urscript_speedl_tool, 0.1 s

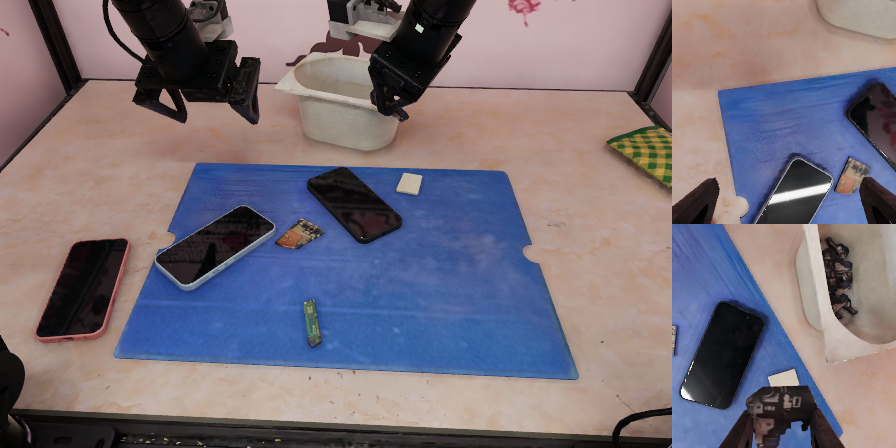R 72 284 549, -22 89 39, 54 -22 81, 35. L -153 301 535, 15 92 37, 98 -8 -19, 92. Camera 445, 0 68 74, 100 0 0

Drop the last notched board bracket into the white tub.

speedl(in_tool([0.111, 0.087, 0.048, -0.14, 0.26, 0.38]), a=5) # right
rq_move(255) # right
speedl(in_tool([-0.123, -0.077, 0.000, 0.09, -0.26, -0.06]), a=5) # left
rq_move(0) # left
